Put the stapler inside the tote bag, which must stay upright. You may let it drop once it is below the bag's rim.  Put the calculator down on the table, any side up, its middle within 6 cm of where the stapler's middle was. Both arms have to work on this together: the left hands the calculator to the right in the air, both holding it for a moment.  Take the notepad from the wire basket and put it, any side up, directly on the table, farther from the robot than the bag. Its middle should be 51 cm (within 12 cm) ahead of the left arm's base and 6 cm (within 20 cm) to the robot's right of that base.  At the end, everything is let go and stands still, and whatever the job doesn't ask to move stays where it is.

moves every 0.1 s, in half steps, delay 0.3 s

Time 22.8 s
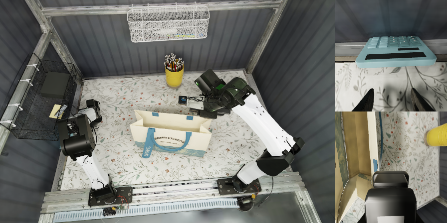C558 R533665354481591538513464592038 L376733360429570490494507600050

R411498510514518509490 L494466508459538516500
R412500508516518509490 L500472510438552505500
R414500508516520509490 L504476508430556501500
R423500510516520509490 L506480508434554499500
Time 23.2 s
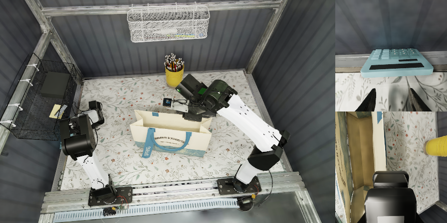C558 R516665352480589541516462591038 L373730359419558490498513599046

R435500515514520509490 L506482508442548497500
R449500516514518509490 L506482508452540498500
R457498518514516507490 L506482508462534498500
R463498516514514505490 L506482508470528499500
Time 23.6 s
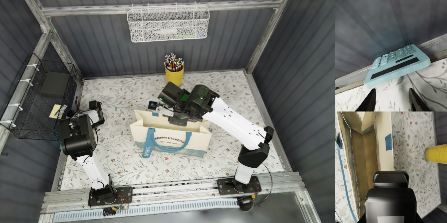C558 R504666349479588543520461590038 L373730360418556491521545587046

R471496521512512505490 L506482508444546497500
R483498521512510503490 L506482508416564496500
R489498524512508503490 L506482508392580493500
R491498522512508503490 L506482508380586492500
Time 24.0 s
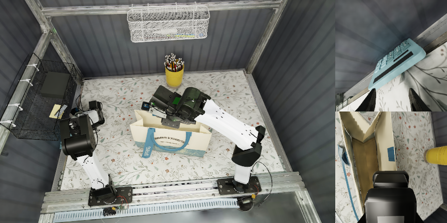C558 R499666348479587545524460588038 L373730359418556491534562571046

R489498522510506502490 L506490508412566494500
R489498522510506502490 L506496508448544498500
R489498520510504502490 L506500508476524499500
R489500516508504502490 L506504508492514500500
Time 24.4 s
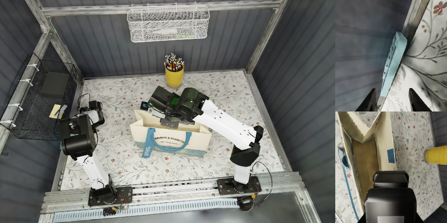C558 R499666348479586546525459588038 L373729359417556490552582523046

R489502512 L504508510500508500500
R494506506 L504512508502506500500
R496508502 L504510506502506500500
R500504498 L506510506
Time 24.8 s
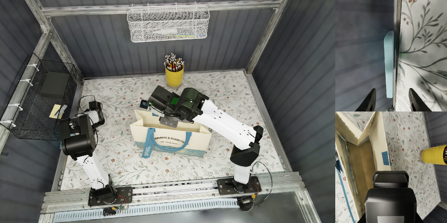C558 R498665350479584550528456585038 L373730359417555491555583502046

L506508506
L506506508
L506506506
L506506506
